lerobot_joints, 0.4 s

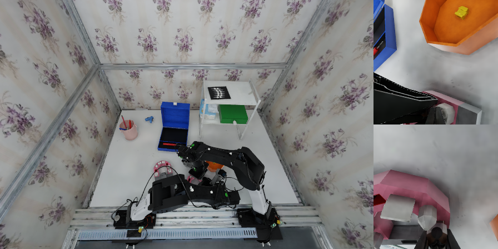R joints 54 120 89 -72 -1 4, 193 -29 38, -14 -18 -97, 76 -64 1, 19. L joints -83 123 83 -55 -52 -47, 176 -49 48, 78 16 -61, -34 -72 -61, 0. Camera -119 65 882, 63 -2 -77, -1 -100 1
{"right_j1.pos": 54.2, "right_j2.pos": 119.7, "right_j3.pos": 88.8, "right_j4.pos": -72.3, "right_j5.pos": -0.9, "right_j6.pos": 3.9, "right_grip.pos": 20, "left_j1.pos": -83.2, "left_j2.pos": 123.3, "left_j3.pos": 82.8, "left_j4.pos": -54.8, "left_j5.pos": -51.6, "left_j6.pos": -46.7, "left_grip.pos": 0}

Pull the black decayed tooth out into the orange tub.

{"right_j1.pos": 54.1, "right_j2.pos": 117.9, "right_j3.pos": 92.2, "right_j4.pos": -76.9, "right_j5.pos": -1.2, "right_j6.pos": 3.8, "right_grip.pos": 14, "left_j1.pos": -83.2, "left_j2.pos": 123.8, "left_j3.pos": 83.1, "left_j4.pos": -55.2, "left_j5.pos": -49.7, "left_j6.pos": -47.1, "left_grip.pos": 0}
